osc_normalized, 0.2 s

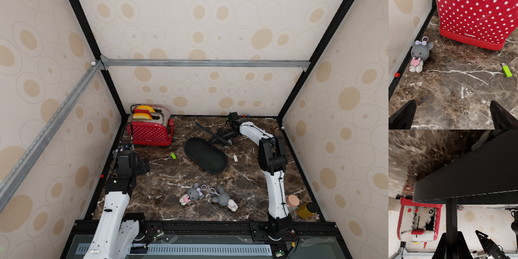R 449 -44 89, -4 80 -60, -99 -10 -7, 12. L 256 341 176, 72 19 -67, 25 -97 -1, 94. Camera -139 71 893, 65 -1 -76, 0 -100 2

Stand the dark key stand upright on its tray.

[0.006, 0.001, -0.002, 0.000, -0.008, 0.004, 1.00, 0.000, 0.000, 0.005, 0.000, -0.004, 0.000, -1.00]
